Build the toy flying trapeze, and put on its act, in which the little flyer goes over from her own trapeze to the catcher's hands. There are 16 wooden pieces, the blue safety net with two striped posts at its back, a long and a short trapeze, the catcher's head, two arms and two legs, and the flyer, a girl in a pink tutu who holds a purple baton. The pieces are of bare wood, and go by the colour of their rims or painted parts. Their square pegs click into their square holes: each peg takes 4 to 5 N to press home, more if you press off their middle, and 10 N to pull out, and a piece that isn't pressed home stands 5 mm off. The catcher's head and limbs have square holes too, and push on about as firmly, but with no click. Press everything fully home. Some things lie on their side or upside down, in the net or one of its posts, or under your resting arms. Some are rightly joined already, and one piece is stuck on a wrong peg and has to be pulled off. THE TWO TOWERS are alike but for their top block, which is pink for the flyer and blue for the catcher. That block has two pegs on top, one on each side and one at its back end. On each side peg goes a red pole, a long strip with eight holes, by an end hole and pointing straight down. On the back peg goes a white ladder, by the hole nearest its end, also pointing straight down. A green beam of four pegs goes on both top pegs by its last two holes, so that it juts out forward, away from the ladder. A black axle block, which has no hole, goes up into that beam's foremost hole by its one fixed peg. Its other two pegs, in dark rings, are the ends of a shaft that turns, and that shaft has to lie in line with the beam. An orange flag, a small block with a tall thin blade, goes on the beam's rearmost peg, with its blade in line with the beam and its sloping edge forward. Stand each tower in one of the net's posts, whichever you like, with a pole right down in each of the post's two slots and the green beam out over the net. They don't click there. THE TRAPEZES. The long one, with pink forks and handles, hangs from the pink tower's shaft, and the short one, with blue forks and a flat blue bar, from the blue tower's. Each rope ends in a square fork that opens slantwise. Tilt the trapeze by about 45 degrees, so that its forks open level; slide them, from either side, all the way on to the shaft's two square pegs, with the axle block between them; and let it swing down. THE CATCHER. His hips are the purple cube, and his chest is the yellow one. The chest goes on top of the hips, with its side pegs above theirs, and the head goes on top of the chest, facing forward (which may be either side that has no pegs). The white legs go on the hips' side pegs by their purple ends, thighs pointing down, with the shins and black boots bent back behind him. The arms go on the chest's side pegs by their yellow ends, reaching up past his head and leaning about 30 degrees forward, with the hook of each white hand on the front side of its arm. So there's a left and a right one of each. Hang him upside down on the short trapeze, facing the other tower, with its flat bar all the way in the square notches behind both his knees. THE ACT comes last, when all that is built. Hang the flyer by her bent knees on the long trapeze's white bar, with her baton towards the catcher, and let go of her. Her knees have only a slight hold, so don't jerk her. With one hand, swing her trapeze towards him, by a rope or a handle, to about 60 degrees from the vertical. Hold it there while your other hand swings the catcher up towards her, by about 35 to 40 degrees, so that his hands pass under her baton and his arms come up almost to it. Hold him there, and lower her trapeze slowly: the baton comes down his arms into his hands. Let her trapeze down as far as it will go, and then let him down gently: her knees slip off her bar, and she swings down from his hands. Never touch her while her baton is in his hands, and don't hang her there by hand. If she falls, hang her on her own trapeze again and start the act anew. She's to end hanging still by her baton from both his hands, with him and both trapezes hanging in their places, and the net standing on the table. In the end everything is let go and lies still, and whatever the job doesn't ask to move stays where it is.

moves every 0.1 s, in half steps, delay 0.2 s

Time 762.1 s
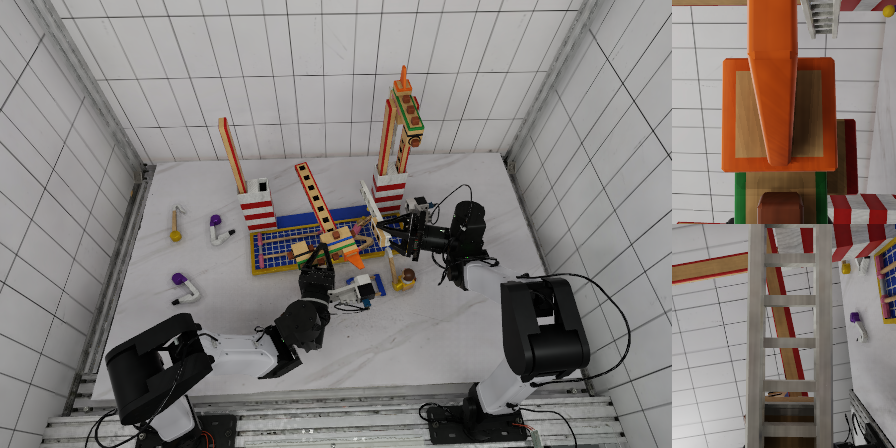C557 R521685366402505522503599488031 L494682351515494599501600506031

R479468508532494502490
R484472505527496502490
R483474503524498502490
R483472506522500501490
R481472507522500501490
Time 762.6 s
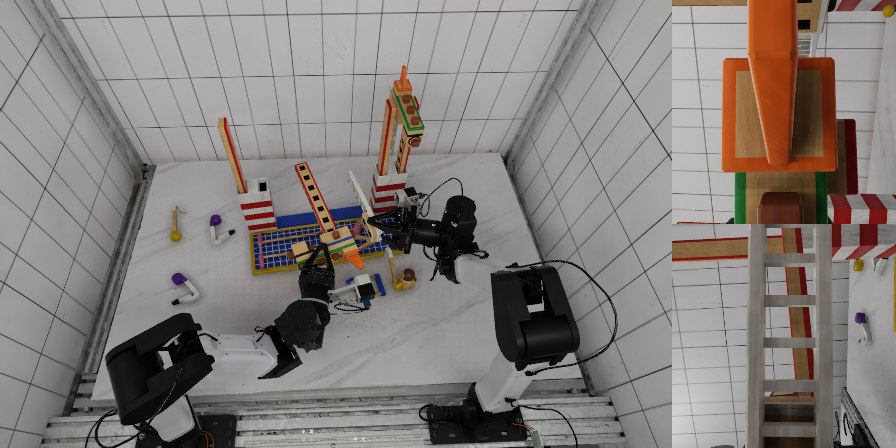C557 R517683367402503517502600497031 L494682351515494599501600506031

R484474508519502500490
R490478506517502501490
R496478505516502500490
R497480507514504501490
R499478505514504501490
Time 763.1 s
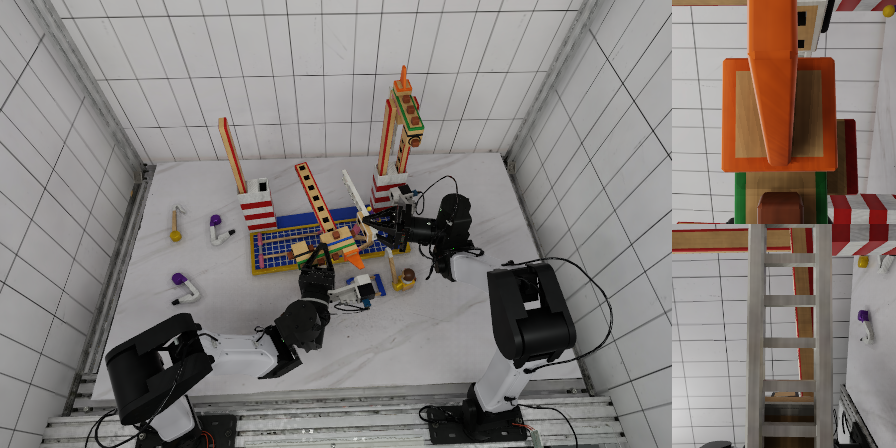C557 R515683367401503515502600499031 L494682351515494599501600506031

R498480504514504501490
R498480504514504501490
R498480504514504501490
R498480504514504501490
R498480504514504501490
R499480503513504502490
R498480501513502502490
